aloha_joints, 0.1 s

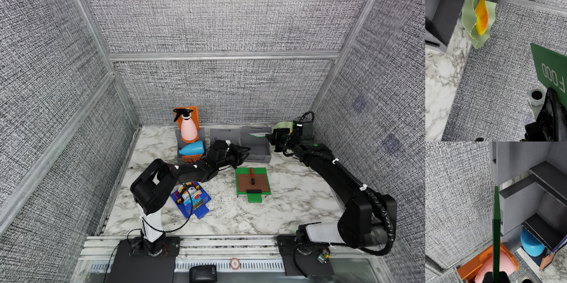R joints 7 77 62 -17 -22 99, 399 -194 256, 75 45 -49, -57 6 -82, 3. L joints -44 105 60 33 17 -98, 350 -101 204, 46 -86 -20, 26 -8 96, 25. Camera -156 56 856, 66 1 -75, -1 -100 -2
[-0.761, 1.831, 1.052, 0.576, 0.298, -1.702, 0.27, 0.120, 1.345, 1.079, -0.291, -0.383, 1.724, 0.04]

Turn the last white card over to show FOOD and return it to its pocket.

[-0.764, 1.839, 1.056, 0.572, 0.291, -1.706, 0.27, 0.137, 1.493, 1.287, -0.665, -0.355, 1.752, 0.00]
